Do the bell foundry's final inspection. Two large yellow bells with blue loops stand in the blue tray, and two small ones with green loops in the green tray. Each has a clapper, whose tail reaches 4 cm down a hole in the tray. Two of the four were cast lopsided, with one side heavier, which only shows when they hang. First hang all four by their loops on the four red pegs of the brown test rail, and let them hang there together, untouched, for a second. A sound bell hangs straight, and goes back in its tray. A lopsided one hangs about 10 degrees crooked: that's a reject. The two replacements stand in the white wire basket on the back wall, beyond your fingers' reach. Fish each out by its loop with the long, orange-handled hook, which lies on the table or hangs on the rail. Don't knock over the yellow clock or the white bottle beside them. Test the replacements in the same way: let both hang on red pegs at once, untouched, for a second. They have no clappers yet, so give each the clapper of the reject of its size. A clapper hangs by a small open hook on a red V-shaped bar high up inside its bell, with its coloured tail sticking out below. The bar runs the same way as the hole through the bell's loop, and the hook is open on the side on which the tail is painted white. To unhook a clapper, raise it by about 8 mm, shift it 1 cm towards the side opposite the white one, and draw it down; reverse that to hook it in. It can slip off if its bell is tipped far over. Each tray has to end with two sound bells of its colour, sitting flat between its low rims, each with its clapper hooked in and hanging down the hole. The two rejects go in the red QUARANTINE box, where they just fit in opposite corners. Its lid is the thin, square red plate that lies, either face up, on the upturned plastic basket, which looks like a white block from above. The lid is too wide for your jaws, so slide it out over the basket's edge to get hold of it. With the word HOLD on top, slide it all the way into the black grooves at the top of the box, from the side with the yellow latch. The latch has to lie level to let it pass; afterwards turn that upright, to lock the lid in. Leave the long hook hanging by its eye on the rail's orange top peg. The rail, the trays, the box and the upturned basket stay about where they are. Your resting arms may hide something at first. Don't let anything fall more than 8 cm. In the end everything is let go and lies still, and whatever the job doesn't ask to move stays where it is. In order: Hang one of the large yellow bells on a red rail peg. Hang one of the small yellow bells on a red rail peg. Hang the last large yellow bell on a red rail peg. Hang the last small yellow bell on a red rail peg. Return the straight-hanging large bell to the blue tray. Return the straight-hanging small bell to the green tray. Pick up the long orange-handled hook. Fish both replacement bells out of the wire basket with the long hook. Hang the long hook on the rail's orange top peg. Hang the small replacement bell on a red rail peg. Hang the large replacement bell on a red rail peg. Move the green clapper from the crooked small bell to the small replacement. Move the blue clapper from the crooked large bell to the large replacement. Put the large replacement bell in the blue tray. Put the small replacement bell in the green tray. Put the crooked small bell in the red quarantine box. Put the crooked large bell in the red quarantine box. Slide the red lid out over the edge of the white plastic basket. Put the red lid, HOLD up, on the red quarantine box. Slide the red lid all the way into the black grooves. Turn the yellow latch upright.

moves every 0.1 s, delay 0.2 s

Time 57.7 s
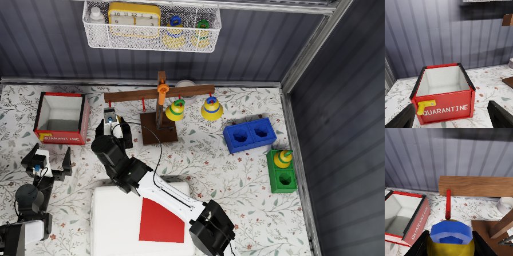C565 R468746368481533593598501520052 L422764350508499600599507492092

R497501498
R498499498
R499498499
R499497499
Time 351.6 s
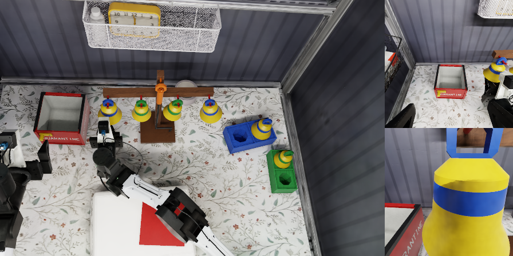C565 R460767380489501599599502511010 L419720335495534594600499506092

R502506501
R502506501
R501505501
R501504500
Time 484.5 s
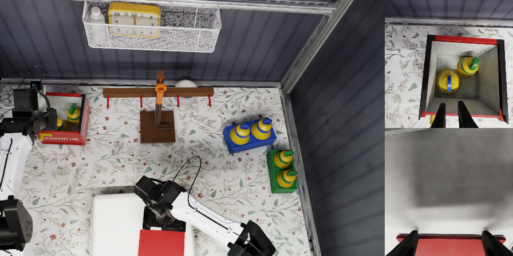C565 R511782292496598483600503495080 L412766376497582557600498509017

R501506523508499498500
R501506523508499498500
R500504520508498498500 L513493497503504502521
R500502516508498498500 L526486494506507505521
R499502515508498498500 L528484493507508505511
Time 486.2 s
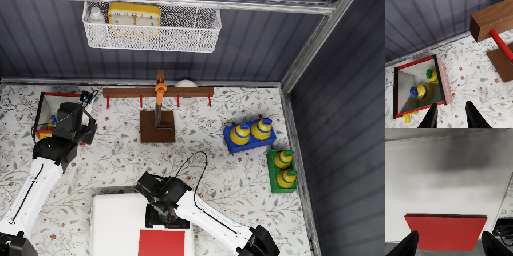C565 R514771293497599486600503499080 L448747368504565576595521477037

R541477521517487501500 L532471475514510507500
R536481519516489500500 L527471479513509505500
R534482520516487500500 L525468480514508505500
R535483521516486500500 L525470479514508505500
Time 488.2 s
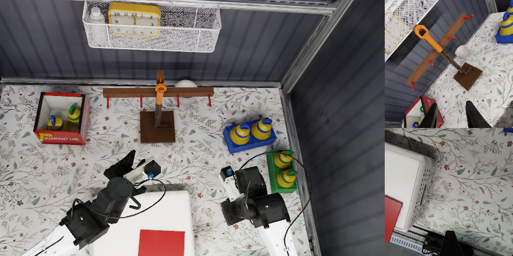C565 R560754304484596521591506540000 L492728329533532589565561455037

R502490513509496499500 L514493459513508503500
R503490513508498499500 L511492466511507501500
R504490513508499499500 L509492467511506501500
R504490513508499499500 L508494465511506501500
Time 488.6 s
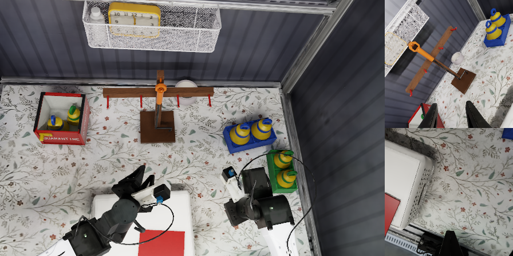C565 R560754304483596522589506545000 L498729318540526588557568454037

R503490512508499499500 L510497458512508502500
R502491509506500499500 L507497466510506501500
R502492506505500499500 L504498468510505501500
R502494504503501499500 L503500466510505502500
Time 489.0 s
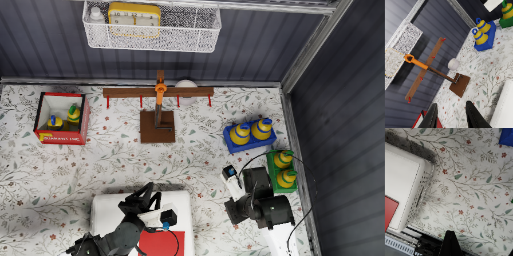C565 R560753307482595526588504547000 L504731307547522586548575455037

R502497502 L503504459510507503500
R502499501 L501502467509506502500
L499503469509505502500
L497505467509505502500
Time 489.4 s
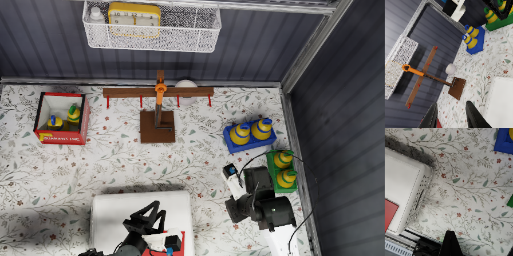C565 R560751308482594528588503547000 L508735295553519583539581457037

L498509460510507503500
L497507468508506502500
L495507471508505502500
L493508470509505502500
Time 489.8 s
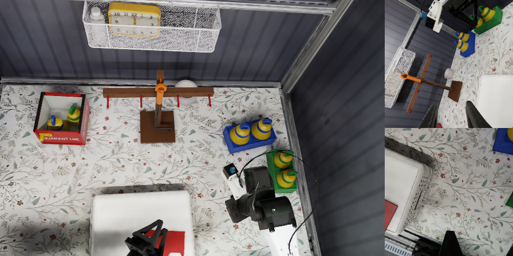C565 R560751308483594529588502547000 L510740284559517579529587460037

L492513463509507503500
L492510470508505502500
L490509472508505502500
L487511472509505502500
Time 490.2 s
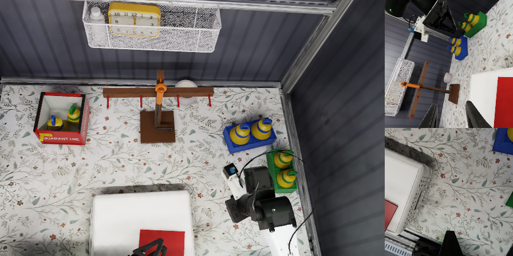C565 R560751308483594529588502547000 L510746273564515575519592465037

L486517466510507504500
L487513475508505503500
L486512476508505503500
L484515475509505504500
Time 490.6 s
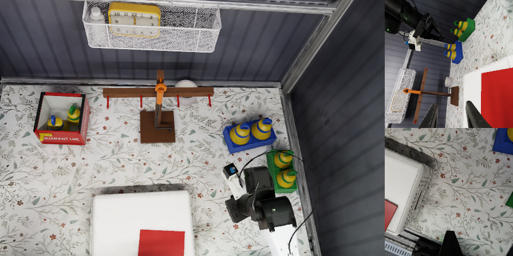C565 R560751308483594529589502546000 L508752263570514570510595472037

L481522469511507506500
L484516480509504504500
L487519485507502503500
L489521487506501501500
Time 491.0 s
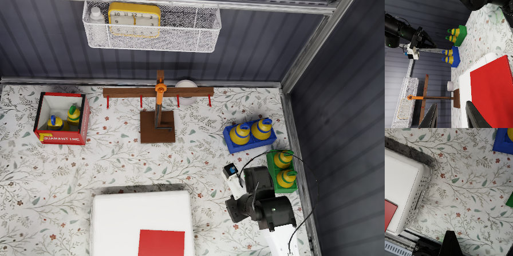C565 R560751308483594528589502546000 L505758253575513565500598480037

L491520487505501501500
L494520494503499500500
L497514501500496496500
L498515503499496496500
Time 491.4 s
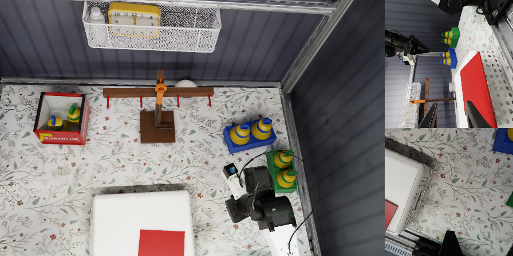C565 R560751308483594528589502546000 L504766249575513565494599487037

L497512503499497496500
L497507503498497495500
L497505503498497495500
L497506503498498496500
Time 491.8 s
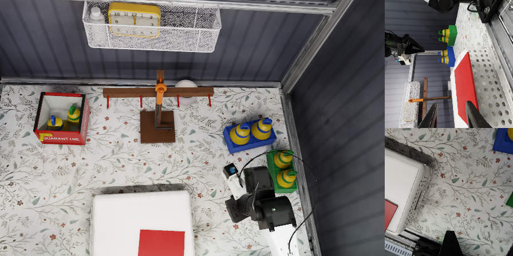C565 R560751308483594528589502546000 L505771249573512567495599488037

L497506503498498496500
L497506502498498496500
L497506503498498496500
L497505503498498496500
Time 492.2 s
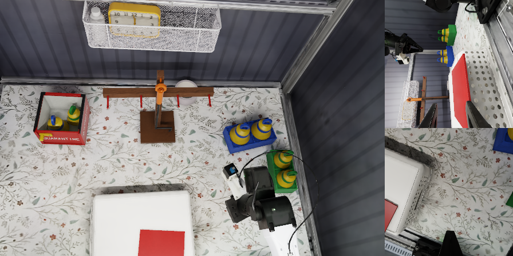C565 R560751308483594528589502546000 L505774249573511568496599488037

L496501503498498496500
L496499503498498496500
L495497503498498497500
L496498503498499497500
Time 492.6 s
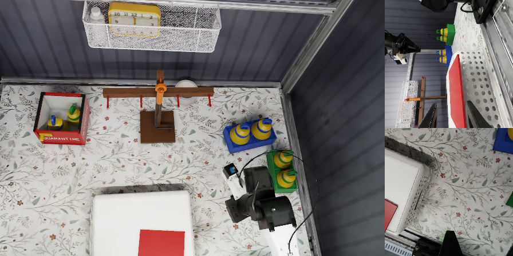C565 R560751308483594528589502546000 L506776249572511568496599488037

L496498503498499498500
L496498503
L496498502
L496499502
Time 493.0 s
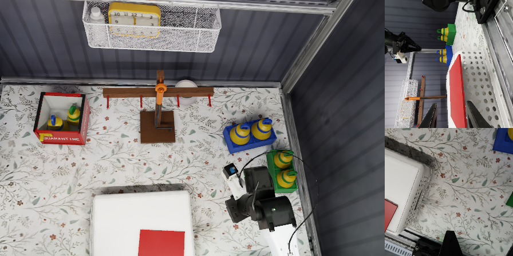C565 R560751308483594528589502546000 L506776249572511568498599487037

L497499502
L498500501
hold
hold
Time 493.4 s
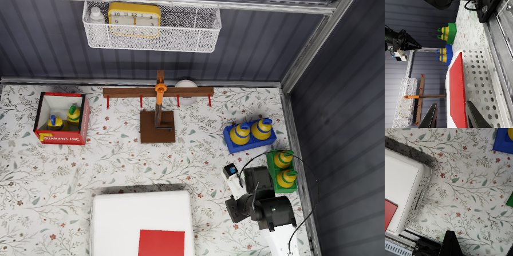C565 R560751308483594528589502546000 L505776250572510569499599486037

hold
hold
L501505502501498500500
L503510503500496500500
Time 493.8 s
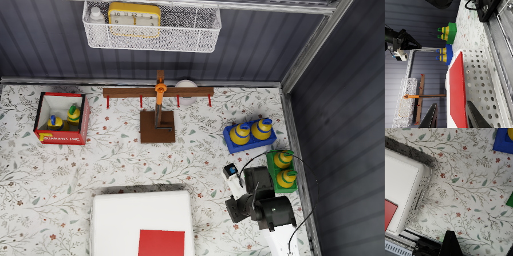C565 R560751308483594528589502546000 L505776250572510569499599486037

L504515505500495500500
L506515505500494499500
L506507502499496497500
L506501500498497496500
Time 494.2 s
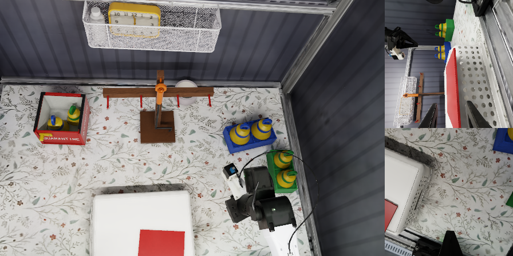C565 R560751308483594528589502546000 L504780251569512572496599488037

L505497499498498496500
L505497499498499496500
L508499503499499497500
L511500507499498498500
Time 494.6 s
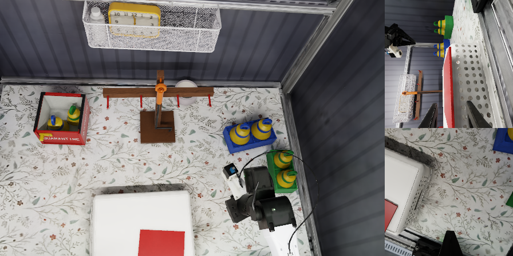C565 R560751308483594528589502546000 L505781252567511573498599487037

L514501509
L515501508500499500500
L512502503
L512502502
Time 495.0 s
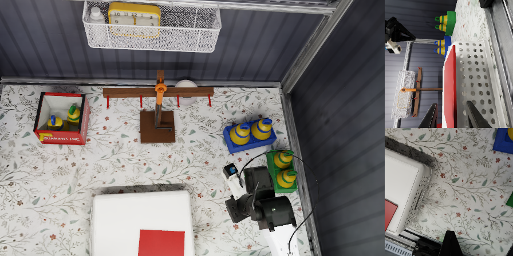C565 R560751308483594528589502546000 L507781256564510576501599486037

L511502502
L512503504501501501500
L512503503
L513503502
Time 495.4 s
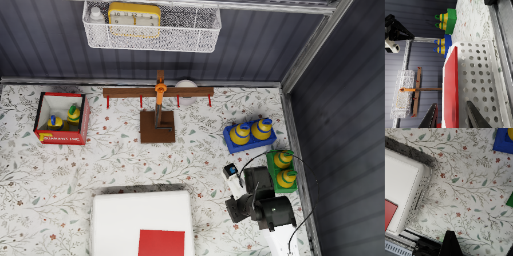C565 R560751308483594528589502546000 L508781258563510577501599486037

L512502503
L511501502501502501500
L509501500
L508501497
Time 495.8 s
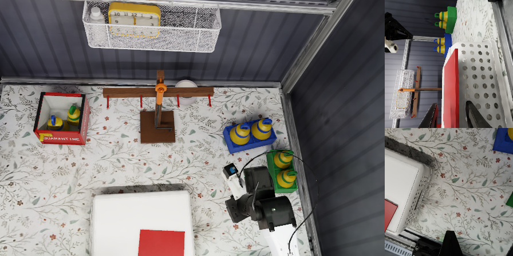C565 R560751308483594528589502546000 L510781260562510578501599486037

L506502497
L506502497
L506502497
L505502497
L504502498
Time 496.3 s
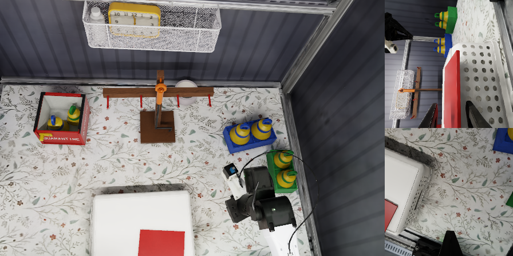C565 R560751308483594528589502546000 L511781260562510578501599486037

L503501499
L502500499
hold
hold
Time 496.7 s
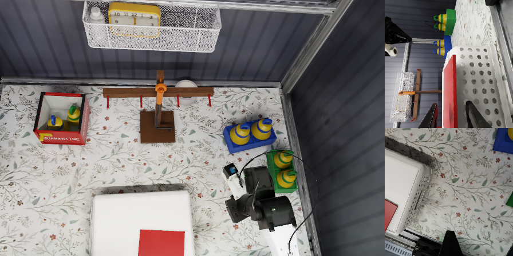C565 R560751308483594528589502546000 L512782260563510577500599487037

hold
hold
L499500500500500500474
L500500500500499499474
L500500500500500500486
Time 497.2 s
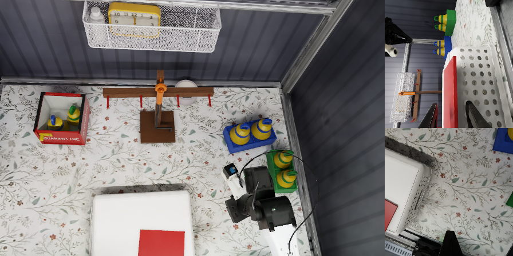C565 R560751308483594528589502546000 L512782260563510577500599487026

hold
hold
hold
L499496500500500500488
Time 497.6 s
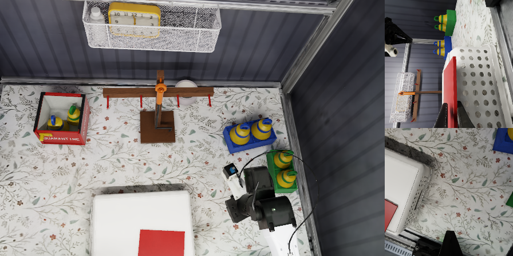C565 R560751308483594528589502546000 L512782260564510577500599487012

L499493500500500500488
L499490500499500500495
L499490500499500499495
L499495500
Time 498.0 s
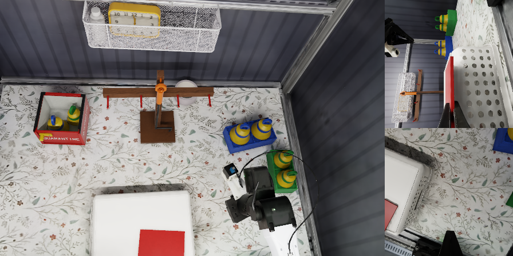C565 R560751308483594528589502546000 L512780260563509577500599488005

hold
L500485503
L501471506
L502461509
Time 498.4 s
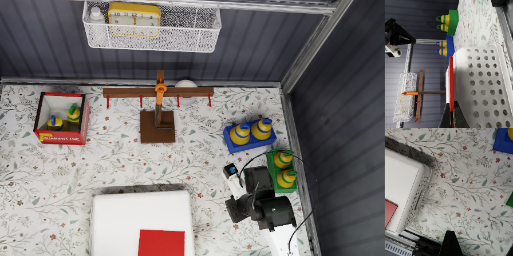C565 R560751308483594528589502546000 L512778260563510577499599488004

L503459510
L504477506
L503492502501501504497
L502502499501501505497
